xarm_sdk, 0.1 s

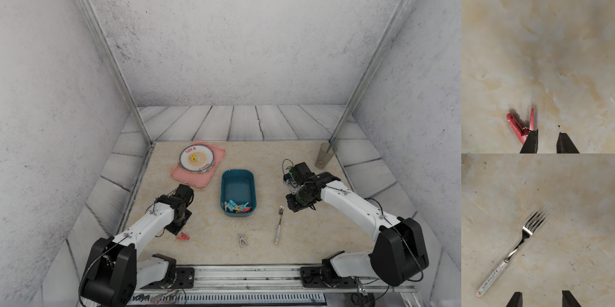R 243 -203 120, 18 8 -98, 34 -94 -1, 32. L 188 284 61, 15 16 -98, 86 -50 5, 14. Camera -139 59 879, 67 0 -74, 0 -100 -1
right.set_servo_cartesian([243.3, -202.5, 120.4, -179.2, -11.5, 19.8])
right.set_gripper_position(292)
left.set_servo_cartesian([188.1, 283.7, 61.1, 177.1, -12.1, 60.5])
left.set_gripper_position(130)

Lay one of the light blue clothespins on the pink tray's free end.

right.set_gripper_position(294)
left.set_servo_cartesian([181.7, 278.4, 103.5, 179.9, -9.9, 59.6])
left.set_gripper_position(300)
